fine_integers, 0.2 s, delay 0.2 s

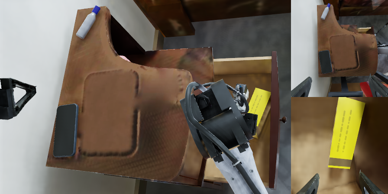R 371 -69 168, 20 -16 -97, -14 -98 14, 64. L 278 262 796, 47 -2 -88, -4 -100 1, 92. Camera 148 -200 1196, 26 41 -87, 12 -91 -39
37122,-6850,16801,29664,-1944,3190,6373,27764,26222,79626,30337,-505,7496,9180

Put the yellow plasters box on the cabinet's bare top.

38399,-8821,15950,28254,-3692,3802,8191,27785,26218,79643,30329,-498,7514,9180
